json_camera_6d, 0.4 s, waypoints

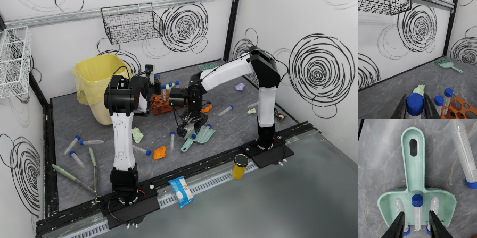R 66 50 1006, 2 72 70, -84 -37 40, 31. L -113 -205 1108, 25 -68 68, 97 18 -18, 20. Camera 792, 0 -72 -69
{"right": {"position": [0.066, 0.050, 1.006], "rotation": [-0.542, 0.591, -0.598, -0.840, -0.367, 0.399], "gripper": 0.031}, "left": {"position": [-0.113, -0.205, 1.108], "rotation": [0.003, -0.708, -0.707, 0.967, 0.182, -0.178], "gripper": 0.020}}

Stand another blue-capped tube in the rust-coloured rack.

{"right": {"position": [0.070, 0.059, 1.021], "rotation": [-0.526, 0.618, -0.584, -0.850, -0.358, 0.386], "gripper": 0.031}, "left": {"position": [-0.113, -0.198, 1.118], "rotation": [0.001, -0.723, -0.691, 0.969, 0.172, -0.179], "gripper": 0.007}}
